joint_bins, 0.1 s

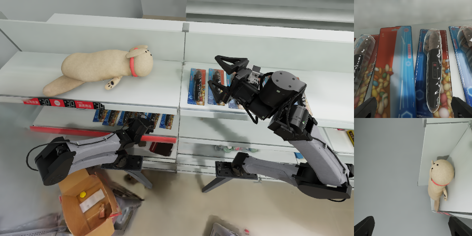R joints 56 49 80 -30 13 92, 176 -94 504, 72 69 0, -3 3 -100, 91. L joints -47 48 7 -1 -38 -25, 232 216 69, 85 1 -53, -3 -100 -8, 89. Camera -195 4 842, 51 3 -86, 7 -100 1

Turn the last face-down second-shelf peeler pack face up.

128 128 128 128 128 128 255 131 131 127 135 128 130 248
